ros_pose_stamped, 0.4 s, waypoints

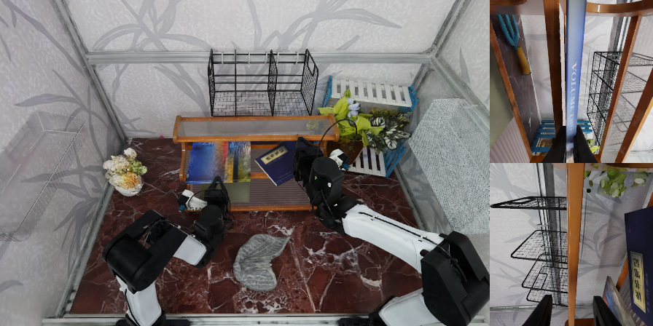R 429 -110 292, 99 13 -6, -6 -1 -100, 41. L 395 135 168, 100 0 2, -2 0 100, 8. Camera -125 52 885, 64 0 -77, 0 -100 0
right_pose: {position: {x: 0.4291, y: -0.1096, z: 0.2925}, orientation: {x: -0.548, y: 0.478, z: -0.453, w: 0.516}}
right_gripper: {position: 0.0408}
left_pose: {position: {x: 0.3950, y: 0.1355, z: 0.1681}, orientation: {x: 0.495, y: 0.493, z: 0.506, w: 0.506}}
left_gripper: {position: 0.0081}

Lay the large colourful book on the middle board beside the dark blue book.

right_pose: {position: {x: 0.4290, y: -0.1098, z: 0.2924}, orientation: {x: -0.548, y: 0.478, z: -0.453, w: 0.516}}
right_gripper: {position: 0.0399}
left_pose: {position: {x: 0.3932, y: 0.1344, z: 0.1651}, orientation: {x: 0.494, y: 0.495, z: 0.509, w: 0.502}}
left_gripper: {position: 0.0351}
